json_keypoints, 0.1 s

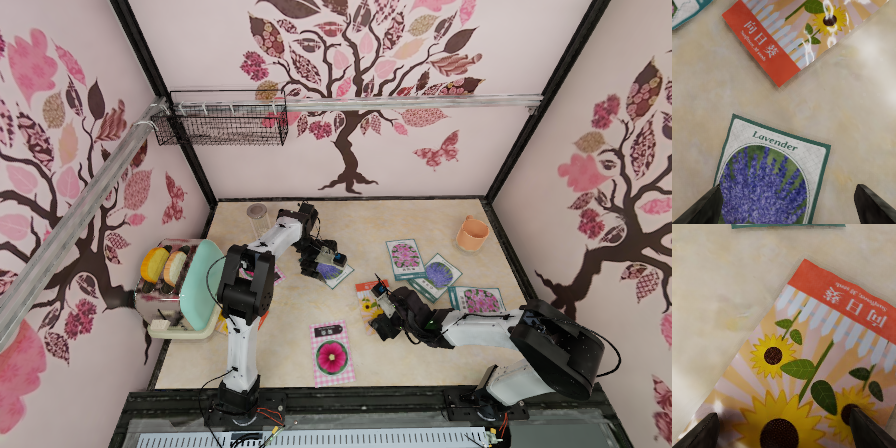R 240 -66 18, 48 43 -76, 67 -74 1, 86. L 374 92 69, -9 -50 -86, -87 47 -18, 85. Camera -129 73 881, 65 -1 -76, -2 -100 -1
{"right": {"points": [182.3, -117.2, 109.3, 205.0, -26.4, 17.5, 276.0, -104.7, 18.4]}, "left": {"points": [385.4, 152.9, 172.4, 328.7, 116.8, 59.9, 419.9, 67.8, 78.9]}}

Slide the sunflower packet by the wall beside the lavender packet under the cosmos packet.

{"right": {"points": [159.0, -135.3, 104.9, 191.0, -49.8, 11.1, 250.4, -135.8, 11.2]}, "left": {"points": [385.4, 152.9, 172.4, 328.9, 116.6, 59.9, 419.7, 68.0, 78.8]}}
